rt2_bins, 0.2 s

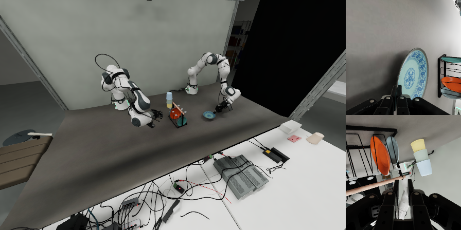R 526 -162 191, -63 67 -39, -78 -57 28, 17. L 595 465 48, 0 -79 -61, 0 -61 79, 5. Camera 1357 -377 828, -73 30 -62, 39 92 0

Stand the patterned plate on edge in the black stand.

0 128 128 128 128 128 128 207 125 117 144 128 155 136 255
